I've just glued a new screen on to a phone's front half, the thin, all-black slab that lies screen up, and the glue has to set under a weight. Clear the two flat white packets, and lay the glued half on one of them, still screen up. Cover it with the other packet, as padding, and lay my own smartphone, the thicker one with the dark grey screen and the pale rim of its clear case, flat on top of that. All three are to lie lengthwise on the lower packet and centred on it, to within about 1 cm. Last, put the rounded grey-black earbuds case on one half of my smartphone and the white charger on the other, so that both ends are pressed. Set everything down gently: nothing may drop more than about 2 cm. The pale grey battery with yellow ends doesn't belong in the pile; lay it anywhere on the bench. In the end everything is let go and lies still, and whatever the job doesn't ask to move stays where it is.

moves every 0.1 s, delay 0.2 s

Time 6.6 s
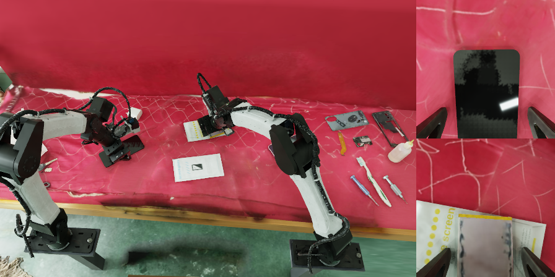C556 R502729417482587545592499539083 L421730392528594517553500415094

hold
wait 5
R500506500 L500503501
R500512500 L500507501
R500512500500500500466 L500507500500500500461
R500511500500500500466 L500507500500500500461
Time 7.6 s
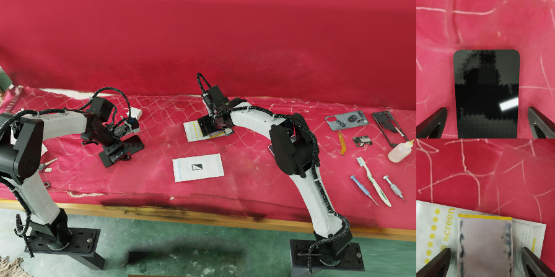C556 R502729417482588545592499539083 L421730392528594517553500415094

R502512500500500500482 L499508499500500500479
R504512500500500499487 L499507499500500500487
R503511500500500499487 L499508499499500500487
R504511500500500500487 L499508499499500500487
R504511500 L499508499
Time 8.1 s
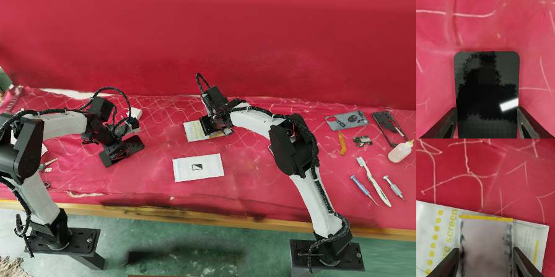C556 R501729417481587545592499539063 L421730393528594518553500415069

R504512500 L499508499
R503504500 L499498499
R504496500 L499488499
R505481500 L499465499
R506466500 L501441501
R528460500 L518434500502503500490
R547454502501501501490 L534436496504505499490
R578461501 L561454487502509500490
R600465503504500503490 L577470481499510501490
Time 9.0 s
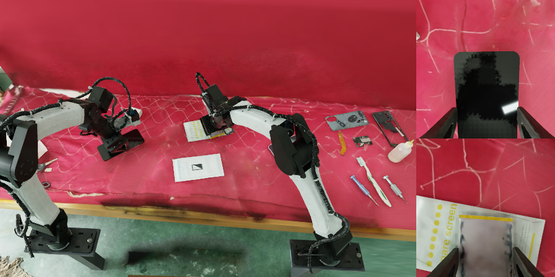C556 R506728415485590541592497539063 L427716394530594517549500413069

R593473505506498505490 L592476482499511502490
R573479509508496507490 L600483485498511502490
R533482510510492508490 L593496488498509503490
R505483508510491508490 L584506490499507502490
R488477508511491508490 L558519494499503503490
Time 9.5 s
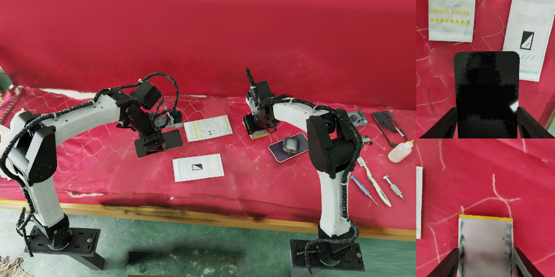C556 R546729413493593537595496530063 L468707384533594508523500403069

R488475507510493507490 L539528496499500503490
R490475506509494507490 L518522500500497502490
R490475505508495506490 L509513504502495500490
R491475505508495506490 L506502508504495498490
R491475505508495506490 L506501509504495497490
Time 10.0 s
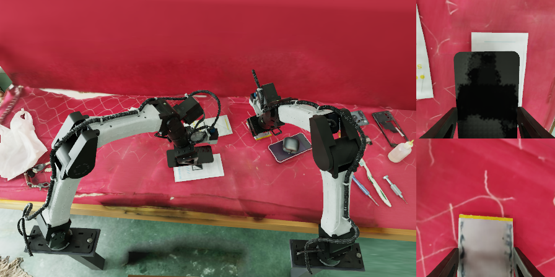C556 R546729414489592539594497534063 L485718377528596500515496401069

R491474505508495506490 L505501508504495498490
R491475505507496506490 L503501507503496498490
R491475504507496506490 L502500507503496498490
R491475504507496506490 L501500508503496499490
R491475504507496506490 L501500508503496499490
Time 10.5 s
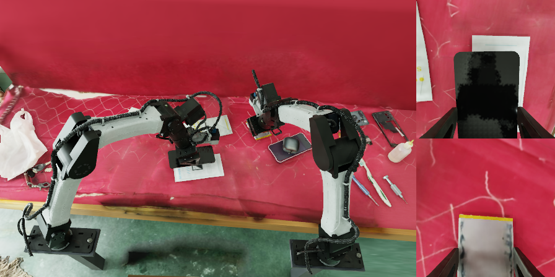C556 R546729414489591539594496534063 L486718377530596502516497401069

R491475504507496506490 L502499508503496498490
R491475504507496506490 L502499508503496498490
R492476505507496506490 L502499508503496498490
R494479505506497504490 L501499508503496499490
R497486504504498503490 L501499508503496499490
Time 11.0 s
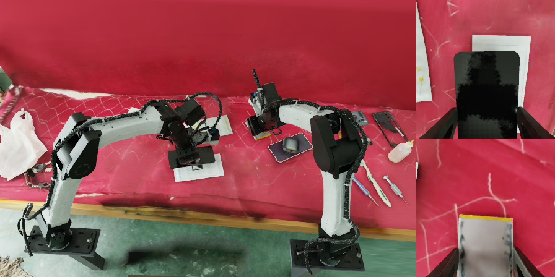C556 R544726414485590542593499536063 L486719378530596502516497401069

R499494502 L501499508503496499490
R500497501 L501499508503496499490
R500497501 L501499508502496499490
R501497502 L501499508502496499490
R501497502 L501499507502497498490
